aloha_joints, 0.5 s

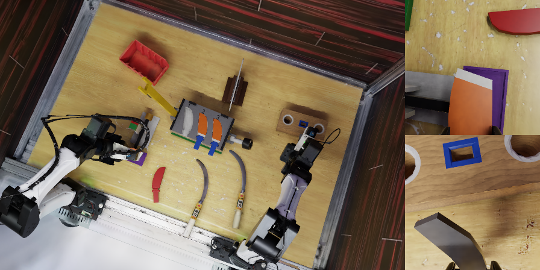R joints -13 101 60 -17 -6 -3, 415 -375 68, 53 0 -85, -11 -99 -7, 28. L joints -13 65 35 -41 26 71, 205 185 89, 20 -49 -85, -98 -8 -18, 31. Camera 69 -144 1469, 20 7 -98, 33 -94 0
[-0.222, 1.130, 0.616, -0.716, 0.449, 1.246, 0.33, -0.222, 1.755, 1.049, -0.304, -0.111, -0.049, 0.30]

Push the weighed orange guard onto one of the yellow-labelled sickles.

[-0.222, 1.130, 0.616, -0.716, 0.449, 1.246, 0.00, -0.287, 1.687, 0.623, 0.724, -0.311, -0.112, 0.00]
